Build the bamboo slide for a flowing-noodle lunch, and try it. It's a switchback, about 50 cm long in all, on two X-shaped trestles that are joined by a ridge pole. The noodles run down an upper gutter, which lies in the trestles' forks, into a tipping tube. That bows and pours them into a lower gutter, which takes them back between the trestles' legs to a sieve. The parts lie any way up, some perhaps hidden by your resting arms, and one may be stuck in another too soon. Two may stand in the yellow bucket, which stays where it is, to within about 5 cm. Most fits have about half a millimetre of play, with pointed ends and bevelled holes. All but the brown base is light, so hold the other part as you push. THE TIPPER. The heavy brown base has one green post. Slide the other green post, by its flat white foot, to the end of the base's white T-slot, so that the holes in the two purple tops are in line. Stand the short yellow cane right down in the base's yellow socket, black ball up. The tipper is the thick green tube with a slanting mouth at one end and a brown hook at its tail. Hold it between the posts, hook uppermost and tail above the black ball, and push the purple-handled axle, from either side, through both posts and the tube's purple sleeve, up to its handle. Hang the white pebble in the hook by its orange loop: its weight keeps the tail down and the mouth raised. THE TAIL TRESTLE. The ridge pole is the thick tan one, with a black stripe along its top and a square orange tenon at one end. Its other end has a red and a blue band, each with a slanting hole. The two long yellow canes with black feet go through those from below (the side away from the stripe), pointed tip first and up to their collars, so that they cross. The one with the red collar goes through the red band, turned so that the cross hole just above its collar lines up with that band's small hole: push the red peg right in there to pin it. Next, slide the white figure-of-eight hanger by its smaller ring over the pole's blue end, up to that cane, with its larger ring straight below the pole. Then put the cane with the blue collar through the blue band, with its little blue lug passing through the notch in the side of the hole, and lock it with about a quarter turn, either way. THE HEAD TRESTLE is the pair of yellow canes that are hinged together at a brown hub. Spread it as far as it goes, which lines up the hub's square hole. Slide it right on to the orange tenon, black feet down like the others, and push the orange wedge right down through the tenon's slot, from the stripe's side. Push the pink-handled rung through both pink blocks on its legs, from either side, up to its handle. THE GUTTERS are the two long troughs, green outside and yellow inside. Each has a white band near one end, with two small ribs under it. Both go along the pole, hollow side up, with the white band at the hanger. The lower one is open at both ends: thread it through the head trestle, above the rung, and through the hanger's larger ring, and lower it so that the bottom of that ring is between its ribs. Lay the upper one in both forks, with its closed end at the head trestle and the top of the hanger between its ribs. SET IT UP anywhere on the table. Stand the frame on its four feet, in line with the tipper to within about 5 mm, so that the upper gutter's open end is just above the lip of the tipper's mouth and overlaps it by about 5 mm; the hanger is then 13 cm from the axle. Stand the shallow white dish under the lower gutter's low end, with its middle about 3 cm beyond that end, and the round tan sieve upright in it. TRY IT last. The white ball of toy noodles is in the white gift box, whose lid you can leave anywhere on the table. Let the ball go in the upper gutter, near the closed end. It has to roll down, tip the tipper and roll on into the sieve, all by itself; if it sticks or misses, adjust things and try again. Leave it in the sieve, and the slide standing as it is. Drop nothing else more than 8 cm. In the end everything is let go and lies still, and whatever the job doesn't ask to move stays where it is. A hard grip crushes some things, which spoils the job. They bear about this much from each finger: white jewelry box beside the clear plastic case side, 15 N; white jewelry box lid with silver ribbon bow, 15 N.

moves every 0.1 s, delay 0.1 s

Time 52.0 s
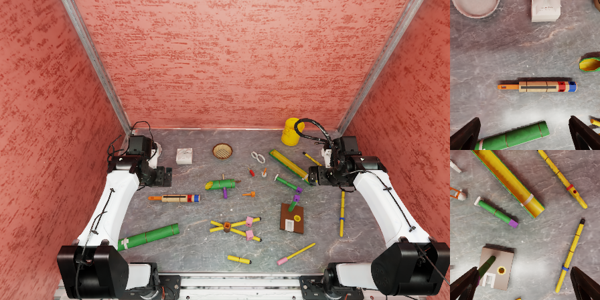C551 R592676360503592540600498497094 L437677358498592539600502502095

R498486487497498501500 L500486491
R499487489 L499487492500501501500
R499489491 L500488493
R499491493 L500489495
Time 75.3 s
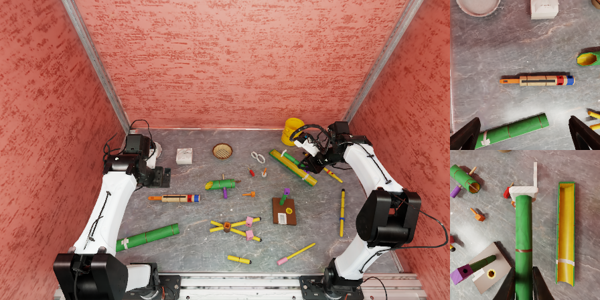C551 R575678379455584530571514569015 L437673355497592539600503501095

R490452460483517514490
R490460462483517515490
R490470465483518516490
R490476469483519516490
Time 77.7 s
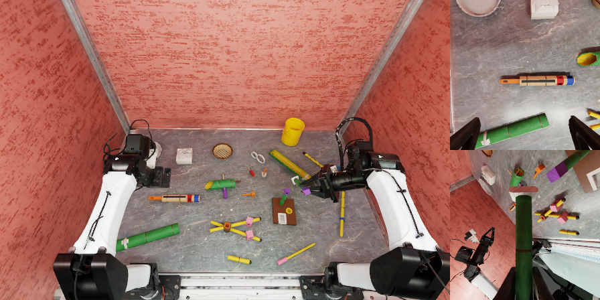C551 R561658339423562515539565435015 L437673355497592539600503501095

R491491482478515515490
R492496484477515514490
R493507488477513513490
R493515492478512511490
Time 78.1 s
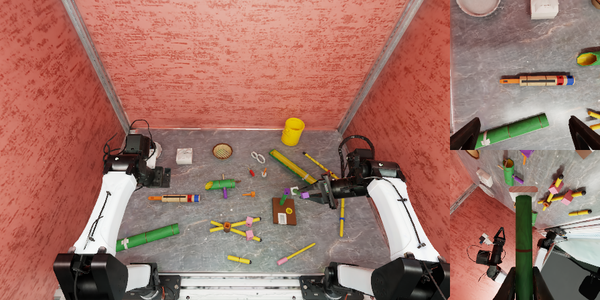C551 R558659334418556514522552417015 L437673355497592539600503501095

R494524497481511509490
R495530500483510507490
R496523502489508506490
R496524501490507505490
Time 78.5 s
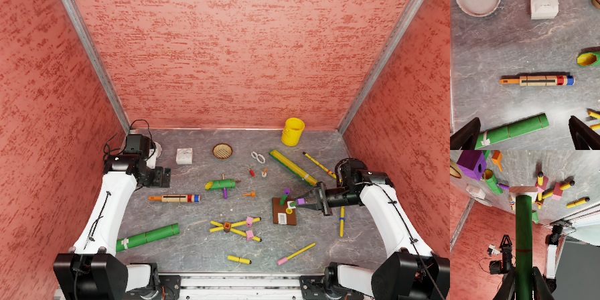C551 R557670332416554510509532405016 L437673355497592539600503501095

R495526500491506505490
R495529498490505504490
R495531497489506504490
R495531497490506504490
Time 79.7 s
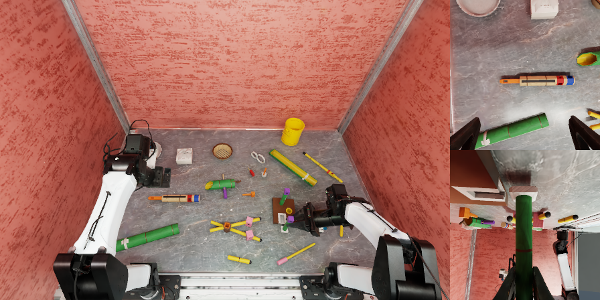C551 R556696326415553508494505400016 L437673355497592539600503501095

R496504499496501503490
R496502499496501503490
R497500503497501503490
R498499505498501503490
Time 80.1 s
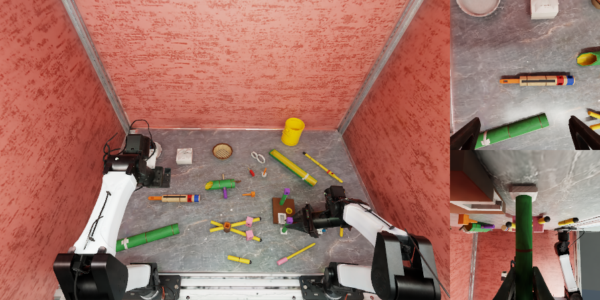C551 R555699326415553508492502400016 L437673355497592539600503501095

R498499506498500502490
R498499504
R499499503
R500499502
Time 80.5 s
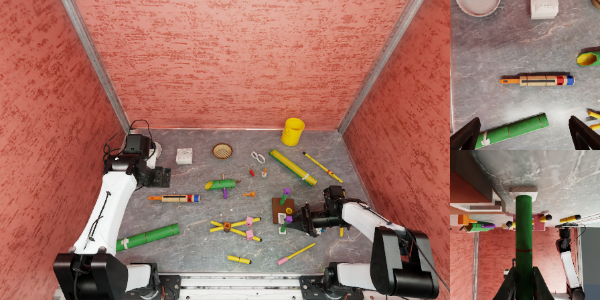C551 R555699327414550507491499400016 L437673355497592539600503501095

R500499502
R500499502
R500499502
R501499502
R501499502
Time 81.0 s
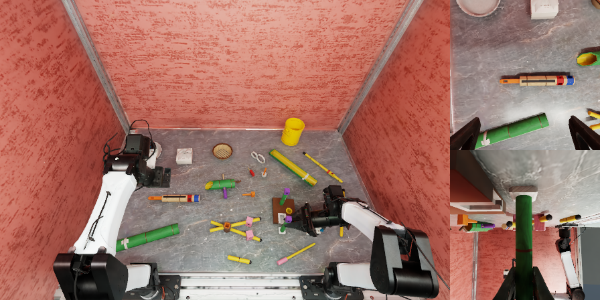C551 R554699327414550507492499400016 L437673355497592539600503501095

R501499502
hold
hold
hold
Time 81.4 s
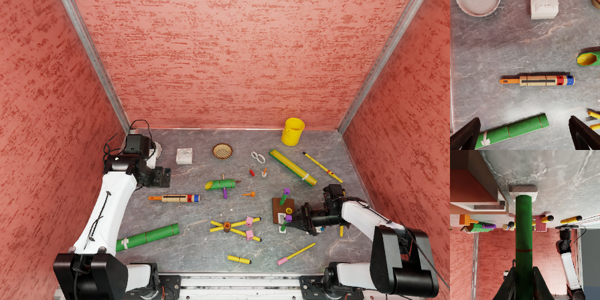C551 R555699328414551507492500400016 L437673355497592539600503501095

hold
R500498500
R499497501
R499496501
R499496501
R499497500
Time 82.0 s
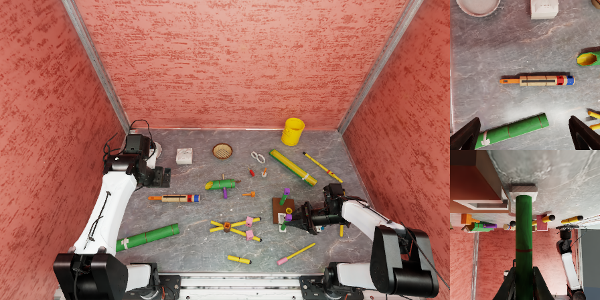C551 R555699329415551507492500400016 L437673355497592539600503501095

R499498499
R499499499
R499499499
hold
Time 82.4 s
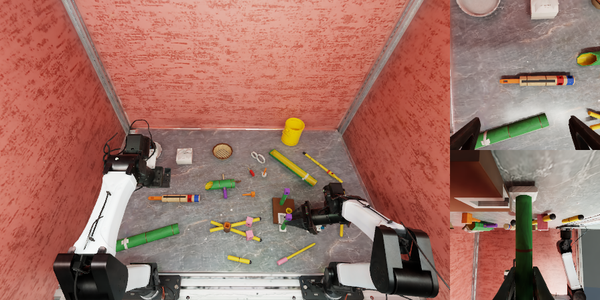C551 R555698329415551507492500400016 L437673355497592539600503501095

hold
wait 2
R499499502
R499499504
R499499504
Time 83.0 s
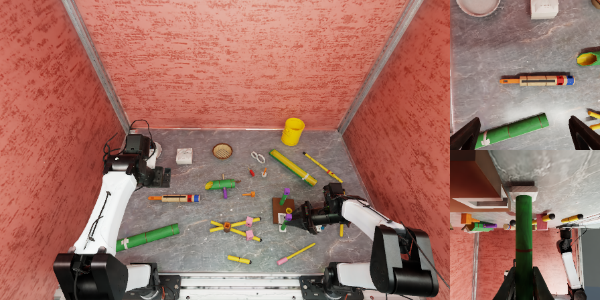C551 R555698329415551507492499400016 L437673355497592539600503501095

R500499503
R500499502
R500499503
R500499504
R500499505
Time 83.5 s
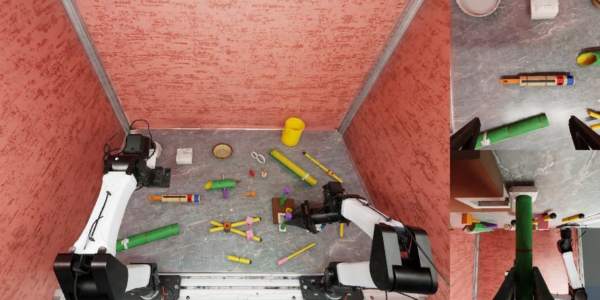C551 R555698330414551506492499400016 L437673355497592539600503501095

R500499505
R500499505
R500499504
R500499504
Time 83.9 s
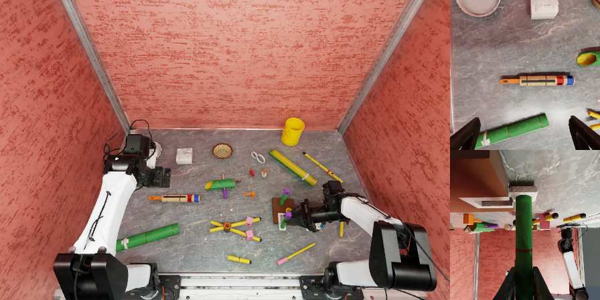C551 R555698331414551506492498400016 L437673355497592539600503501095

R500499503
R500499502
hold
hold
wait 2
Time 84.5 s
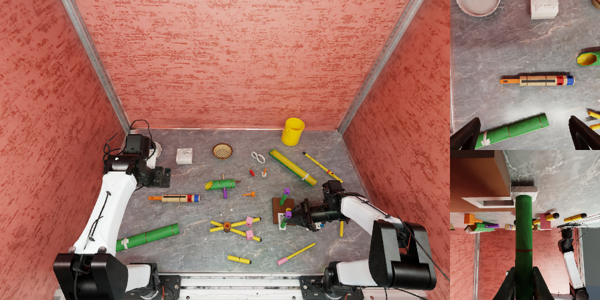C551 R555698331414551506492498400016 L437673355497592539600503501095

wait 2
R500500501
R500500502
R501500503
R502499503500501500490
R501499503
R501499503
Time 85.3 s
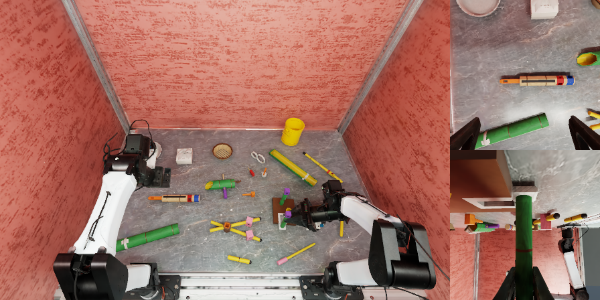C551 R555698331414551506492498400016 L437673355497592539600503501095

R501499503
R501499502
R501499502
R501499502
R501499502
R501499502
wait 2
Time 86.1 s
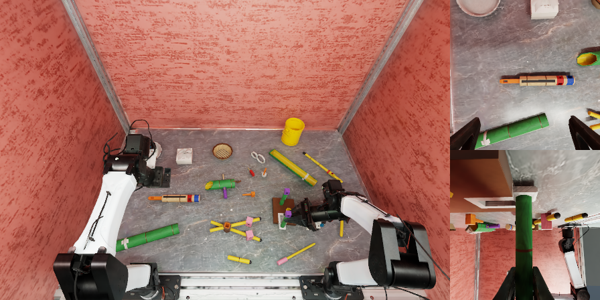C551 R555698332414551506491498400016 L437673355497592539600503501095

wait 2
R500500504
R499500506500499500490
R499500509
R499500511
R500500500500500500490
R500500500500500500490
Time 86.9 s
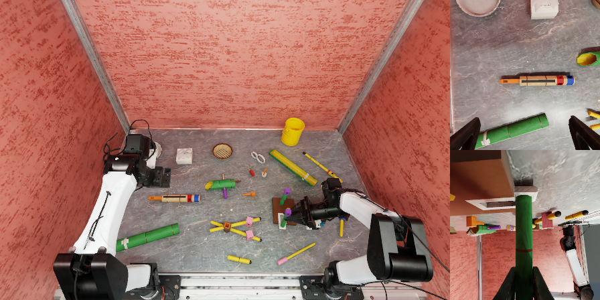C551 R555698333414551504491493401016 L437673355497592539600503501095

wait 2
R500500497504499500490
R500501495507499500490
R501501497507499500490
R501501500506499500490
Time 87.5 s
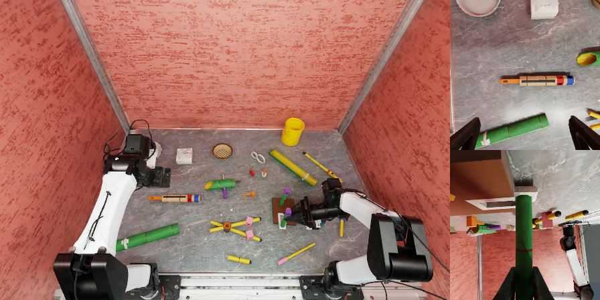C551 R555698333414551505491494401016 L437673355497592539600503501095

R500500504503499500490
R499500507
R499500507503498500490
R499500509502498500490
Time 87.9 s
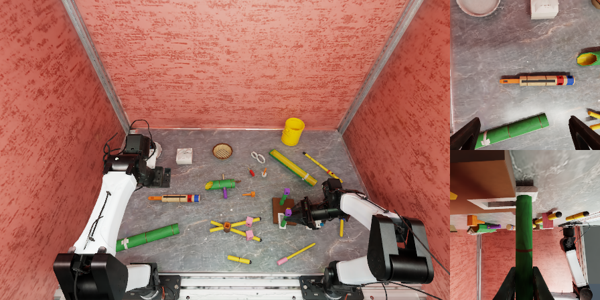C551 R555698333414551505491495401016 L437673355497592539600503501095

R500500511
R500500510503499500490
R500500500500500500490
R500500500500500500490
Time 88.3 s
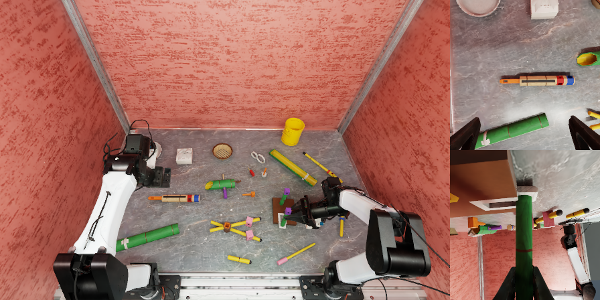C551 R555698334414551503491491401016 L437673355497592539600503501095

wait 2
R500500497503499500490
R499501495506499499490
R499501495507499499490
R500501496508499499490
R500501500505499499490
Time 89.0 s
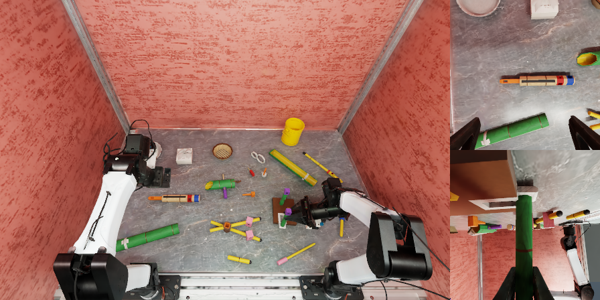C551 R555698333414551505491494401016 L437673355497592539600503501095

R500501504503499500490
R500501504
R500501506
R499501508501498500490
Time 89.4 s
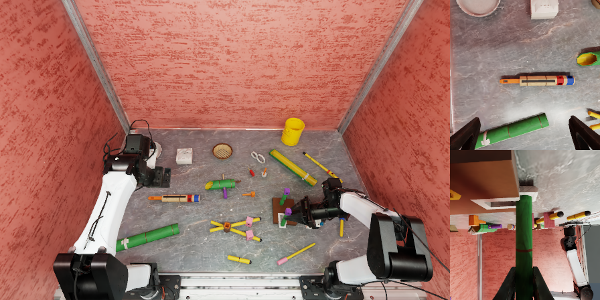C551 R555698334414551505491495401016 L437673355497592539600503501095

R499500510
R500500500500500500490
R500500500500500500490
R500500499
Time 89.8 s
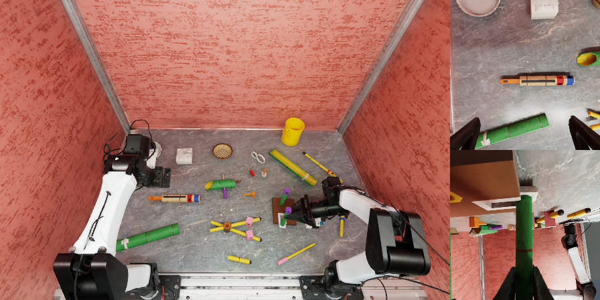C551 R555698335414550504491491401015 L437673355497592539600503501095

hold
R500500498503499500490
R500500496504499499490
R499501495506498499490
R498501494507498499490
R498501493508498499490
R498501493508498499490
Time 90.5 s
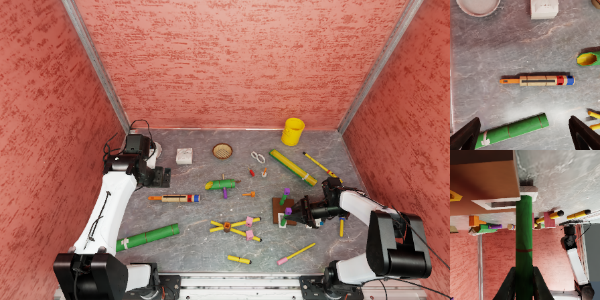C551 R555698334414551505491494401015 L437673355497592539600503501095

R498501495507497499490
R498501496507497499490
R499500500506498499490
R499500503505498499490
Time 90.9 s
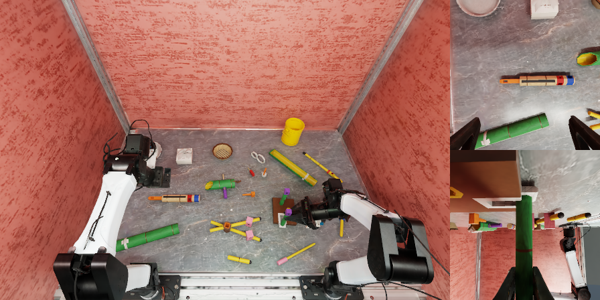C551 R555698333414551507491499400015 L437673355497592539600503501095

R499500503503498499490
R499500504503498499490
R499500507503498499490
R499500507503498499490
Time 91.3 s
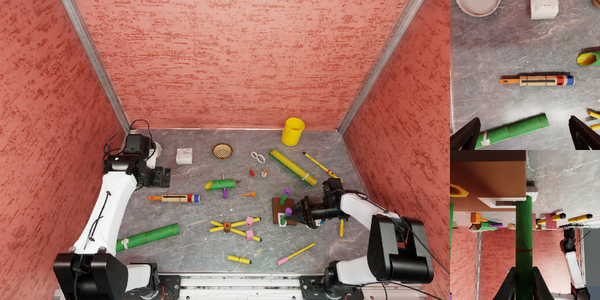C551 R555698334414551507492500400015 L437673355497592539600503501095

R499500509503498500490
R499500509503498500490
R499500509503498500490
R499500508
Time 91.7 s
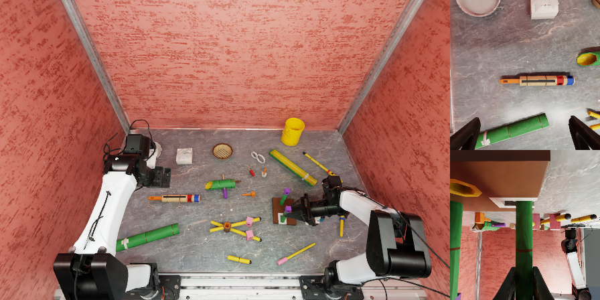C551 R556698337414551507492501400015 L437673355497592539600503501095

R499500508
R499500507
R499500505
R498500502
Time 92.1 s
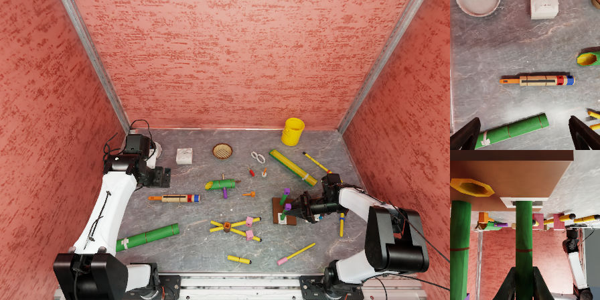C551 R556698339414551507492501400015 L437673355497592539600503501095

R498500501
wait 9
R500500503
R500500505
R500500505
R500500504
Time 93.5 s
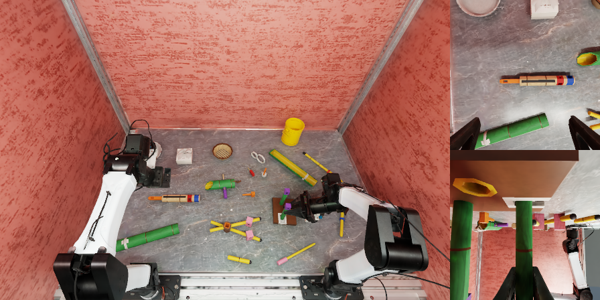C551 R556698339414551507492501400015 L437673355497592539600503501095

R500500503
R500500503
R500500503
R500500503
R500500503
R500500503
R500500503501500500522
R500500503501500500522
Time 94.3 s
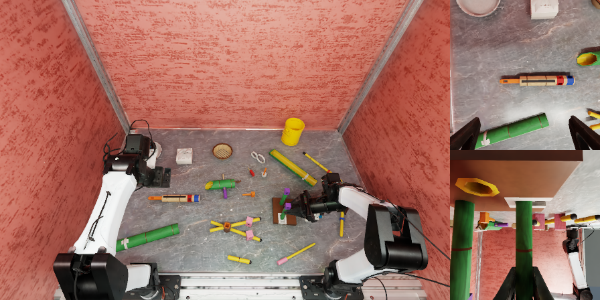C551 R556698340414551507493501400017 L437673355497592539600503501095

R508496501500501499518
R515494493495502499500
R518493490492502499500
R516495490492502500500
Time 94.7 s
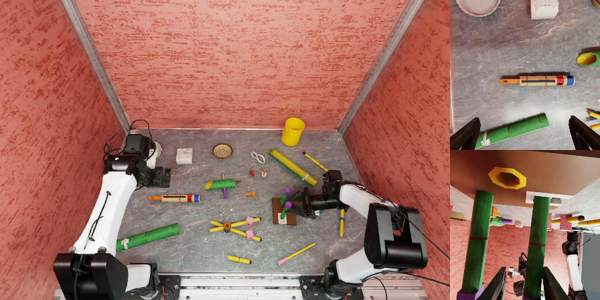C551 R557696342414550510494509401036 L437673355497592539600503501095

R519493488492502500500
R524489487492501500500
R519491485491501500500
R509497481489500500500
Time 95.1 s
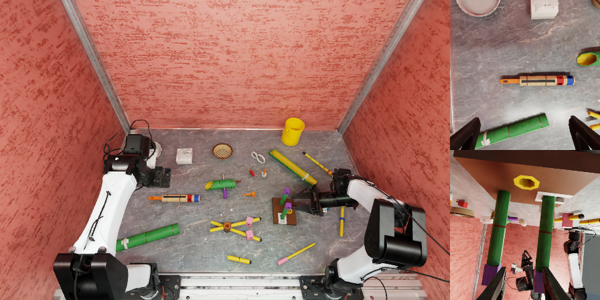C551 R565693345415550513492513401036 L437673355497592539600503501095

R500502477487500500500
R499503479486500500500
R499504481487501500500
R499504482487501500500
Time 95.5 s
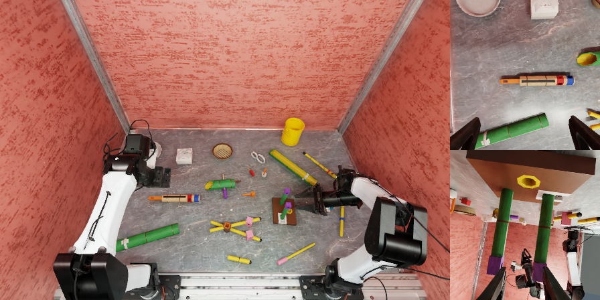C551 R566692344414550513493513401036 L437673355497592539600503501095

R499504484488501500500
R499503486490501500500
R499503489492501500500
R499502493495501500500
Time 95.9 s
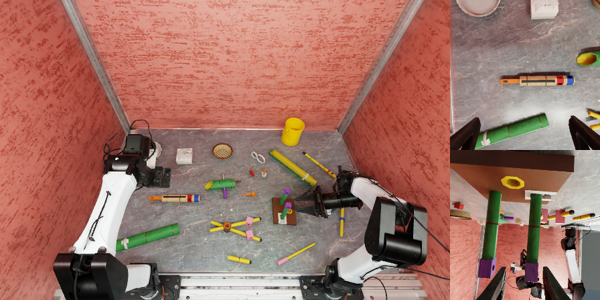C551 R566692340414551508493505400036 L437673355497592539600503501095

R500500497497501500500
hold
hold
hold
